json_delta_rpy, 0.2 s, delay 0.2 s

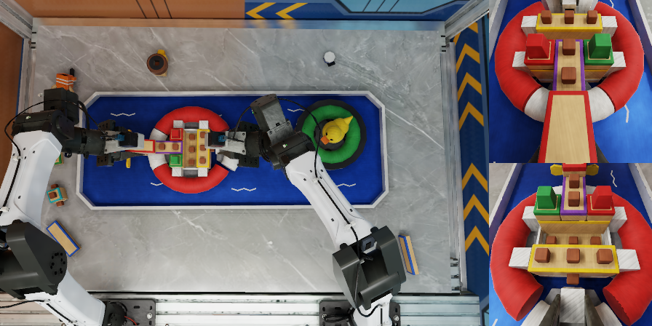R 415 38 62, 0 76 -65, 100 0 0, 22. L 414 245 62, 1 -71 -71, -100 -1 0, 31. Camera 301 -10 860, 10 -1 -100, 1 -100 1

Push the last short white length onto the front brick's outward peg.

{"right": {"position": {"x": -1.6, "y": 3.7, "z": 1.0}, "rotation": {"roll": 0.6, "pitch": 0.1, "yaw": 0.6}, "grip": 0.00}, "left": {"position": {"x": -0.2, "y": 0.3, "z": 0.3}, "grip": 0.00}}
